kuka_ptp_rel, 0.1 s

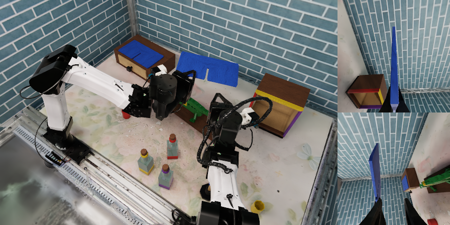R joints 21 64 27 31 -10 90, 340 -141 243, 85 52 -11, -10 -4 -99, 36. L joints -60 103 68 32 -61 -88, 362 -31 284, 100 2 -3, 4 -9 99, 5. Camera -164 -296 817, 51 35 -78, 57 -82 0

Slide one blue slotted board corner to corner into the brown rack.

R: PTP_REL {A1 -0.12, A2 0.10, A3 0.16, A4 0.01, A5 -0.26, A6 -0.07}
R: GRIP(34.6)
L: PTP_REL {A1 -0.02, A2 0.05, A3 0.05, A4 -0.14, A5 0.08, A6 0.04}
L: GRIP(0.0)
